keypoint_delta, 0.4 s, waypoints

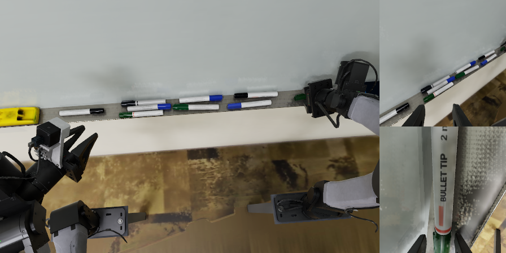R 358 789 342, -12 87 48, 21 50 -84, 33. L -233 569 157, 49 35 80, 86 0 -52, 33. Camera 811, -1 96 29, 100 1 0

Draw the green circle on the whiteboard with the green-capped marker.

R498503500503505495501499502 L500500500503500498496500502
